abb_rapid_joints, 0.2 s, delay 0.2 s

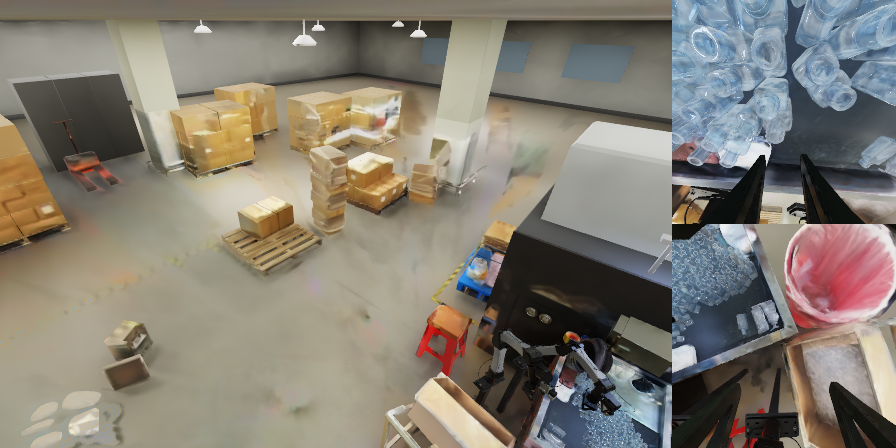R joints -13 78 99 -83 -5 -12, 280 -241 309, 47 -2 -88, -1 -100 1, 92. L joints -8 125 111 -81 1 -33, 398 135 98, -8 0 -100, 44 -90 -3, 37. Camera 671 -1676 2077, -76 36 -54, 43 90 0
T_ROB_R: MoveAbsJ [-13.1,77.8,98.5,-83.2,-5.0,-11.5], vmax, fine, tool0;
T_ROB_R: g_MoveTo 92.2;
T_ROB_L: MoveAbsJ [-7.5,124.7,110.8,-80.9,0.8,-33.4], vmax, fine, tool0;
T_ROB_L: g_MoveTo 37.0;

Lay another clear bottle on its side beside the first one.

T_ROB_L: MoveAbsJ [-5.7,124.4,113.9,-80.8,0.0,-32.7], vmax, fine, tool0;
T_ROB_L: g_MoveTo 36.1;
